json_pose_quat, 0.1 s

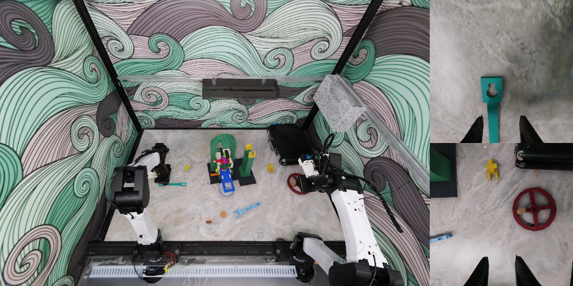R 235 -321 190, 46 6 -88, 14 -99 0, 30. L 331 318 29, 4 1 -100, 100 1 4, 39. Camera -126 57 887, 64 0 -76, 0 -100 0
{"right": {"position": [0.235, -0.321, 0.190], "rotation": [0.016, -0.968, -0.069, -0.241], "gripper": 0.030}, "left": {"position": [0.331, 0.318, 0.029], "rotation": [0.012, 0.704, 0.710, 0.016], "gripper": 0.039}}

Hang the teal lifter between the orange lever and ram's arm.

{"right": {"rotation": [0.017, -0.968, -0.070, -0.241], "gripper": 0.031}, "left": {"position": [0.324, 0.314, 0.013], "rotation": [-0.004, 0.708, 0.707, 0.001]}}
